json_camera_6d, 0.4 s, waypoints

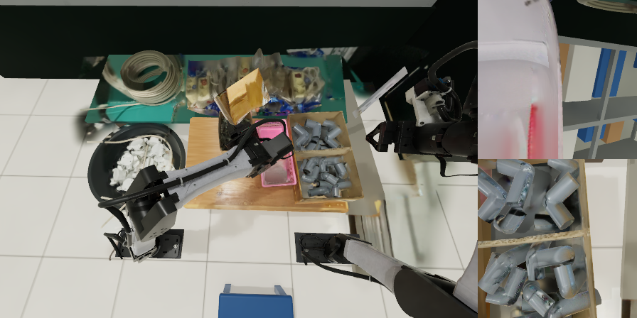R 365 -51 452, 1 -13 99, 100 3 -1, 92. L -28 -116 599, -48 -72 50, -84 54 -2, 3. Camera 724, -1 -35 -94
{"right": {"position": [0.365, -0.051, 0.452], "rotation": [0.031, -0.992, -0.126, 0.999, 0.032, -0.008], "gripper": 0.092}, "left": {"position": [-0.028, -0.116, 0.599], "rotation": [0.257, 0.430, 0.866, -0.841, 0.540, -0.019], "gripper": 0.003}}

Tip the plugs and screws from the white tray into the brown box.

{"right": {"position": [0.365, -0.051, 0.452], "rotation": [0.031, -0.991, -0.127, 0.999, 0.032, -0.008], "gripper": 0.092}, "left": {"position": [-0.031, -0.119, 0.595], "rotation": [0.223, 0.372, 0.901, -0.836, 0.548, -0.019], "gripper": 0.002}}
